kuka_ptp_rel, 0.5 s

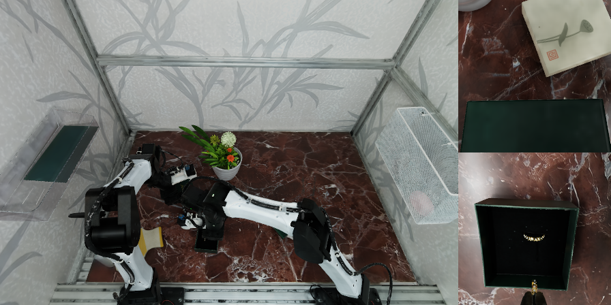R joints 65 132 116 -69 -2 -21, 193 122 76, -1 10 -100, 100 -7 -1, 3. L joints 5 101 70 -50 31 74, 348 243 93, 15 -51 -85, -95 -31 1, 84. Camera -114 75 885, 63 -1 -77, 0 -100 1

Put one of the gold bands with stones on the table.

R: PTP_REL {A1 -8.98, A2 -19.43, A3 -24.90, A4 4.96, A5 -0.15, A6 -1.32}
R: GRIP(0.0)
L: GRIP(82.7)
